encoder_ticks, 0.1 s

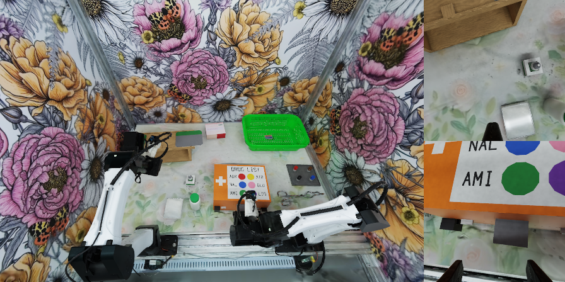R joints 93 74 46 -51 40 91, 91 -65 122, 63 20 -75, 6 -98 -21, 60. L joints 2 63 69 -68 8 15, 254 291 237, 46 -12 -88, -25 -97 0, 0. Camera -155 65 881, 65 -2 -76, -2 -100 0
3112,2891,2572,1471,2502,3078,60,2066,2770,2835,1273,2137,2215,0

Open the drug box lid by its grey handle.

3111,2894,2567,1456,2507,3075,60,2063,2771,2834,1271,2134,2213,0
